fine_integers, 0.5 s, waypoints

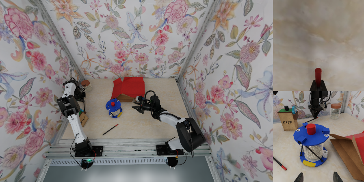R 296 -38 181, 31 93 -23, 95 -32 -1, 41. L 431 475 36, -6 -3 -100, 34 -94 0, 6. Camera -121 -50 881, 63 -1 -78, -2 -100 0
29563,-3793,18058,-16377,-11651,-12884,4067,43135,47493,3620,30763,5425,-1043,583

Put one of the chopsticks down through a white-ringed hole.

29563,-3792,18059,-16371,-11652,-12892,4033,48979,34377,15902,29534,837,7603,0
